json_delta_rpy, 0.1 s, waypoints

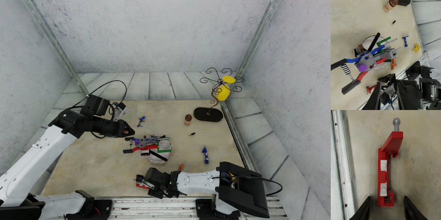R 93 16 15, 11 49 -86, 98 -19 1, 48. L 256 98 285, 23 -65 -73, -30 -76 58, 20. Camera -55 -55 792, 66 -1 -75, -1 -100 0

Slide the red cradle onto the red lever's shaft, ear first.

{"right": {"position": {"x": -2.6, "y": 0.3, "z": -0.9}, "rotation": {"roll": -0.4, "pitch": 0.5, "yaw": -0.1}}, "left": {"rotation": {"roll": -0.2, "pitch": -0.1, "yaw": -0.1}, "grip": 0.21}}
